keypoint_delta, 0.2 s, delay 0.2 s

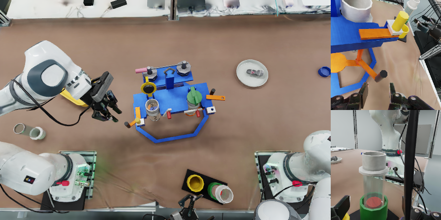R 157 814 -138, 87 18 46, 47 -3 -88, 84. L -219 683 213, 51 78 -37, -18 -32 -93, 36. Camera 934, -2 94 33, 100 2 0

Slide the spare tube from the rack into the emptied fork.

R498512504493495509502503504 L500500500499499496501501504
